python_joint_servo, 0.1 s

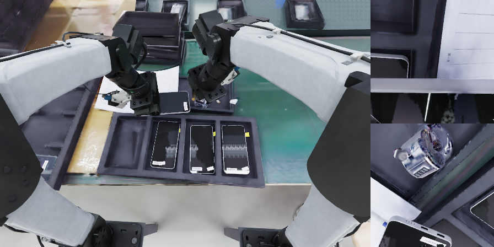R joints 26 112 93 -54 -11 82, 381 -8 119, 17 29 -94, -78 -54 -31, 11. L joints -10 103 77 -49 15 -109, 371 121 98, 18 -29 -94, 98 15 15, 76. Camera 50 2 551, 48 4 -88, 4 -100 -3
right.servo_j([0.454, 1.953, 1.623, -0.950, -0.193, 1.427])
right.gripper.move(0.011)
left.servo_j([-0.169, 1.803, 1.337, -0.861, 0.259, -1.899])
left.gripper.move(0.076)

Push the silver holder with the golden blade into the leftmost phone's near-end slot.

right.servo_j([0.450, 2.009, 1.630, -0.959, -0.191, 1.441])
right.gripper.move(0.000)
left.gripper.move(0.060)
